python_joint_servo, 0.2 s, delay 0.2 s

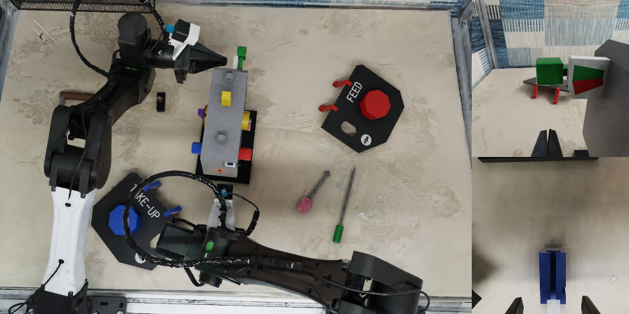R joints 72 106 72 -51 18 76, 156 16 65, 32 -1 -95, -7 -100 -2, 48. L joints -12 150 109 41 85 0, 518 30 144, -10 -99 0, -99 10 0, 0. Camera 33 -11 1002, 30 0 -95, 3 -100 1
right.servo_j([1.258, 1.846, 1.265, -0.889, 0.322, 1.323])
right.gripper.move(0.048)
left.servo_j([-0.204, 2.613, 1.894, 0.720, 1.477, 0.008])
left.gripper.move(0.000)

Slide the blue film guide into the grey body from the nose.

right.servo_j([1.500, 1.918, 1.279, -0.995, 0.554, 1.604])
right.gripper.move(0.040)
